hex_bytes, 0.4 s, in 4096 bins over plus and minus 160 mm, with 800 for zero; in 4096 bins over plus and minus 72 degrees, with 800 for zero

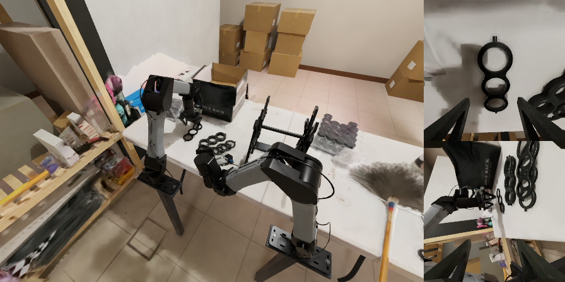R -41 582 502, -22 28 94, 9 96 -26, 78. L -122 656 788, 3 100 0, 88 -3 -47, 79. Camera 706, 0 71 71, 100 0 0

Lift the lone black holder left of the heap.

8008008008008008002837D680988881D7DE7F8220
